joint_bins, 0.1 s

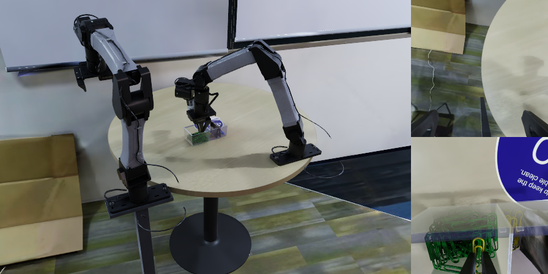R joints 51 114 86 -59 6 48, 249 -19 47, 10 -2 -99, 5 -100 3, 8. L joints 11 76 98 -85 7 10, 270 346 301, 47 -2 -88, -2 -100 2, 92. Camera -909 476 815, 77 -34 -54, -40 -91 0

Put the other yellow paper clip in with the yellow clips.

130 122 127 130 131 123 0 128 128 128 128 128 128 255
